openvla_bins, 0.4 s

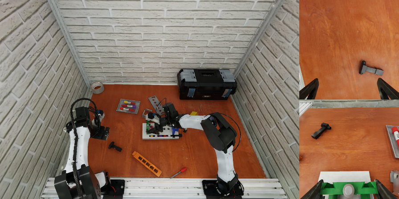R -10 169 928, -88 31 36, -2 -78 63, 76. L -281 187 824, 6 30 95, 98 15 -11, 93. Camera 895, 1 -62 -78

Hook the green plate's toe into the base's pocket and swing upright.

127 121 124 133 123 128 247 128 128 128 128 128 128 254
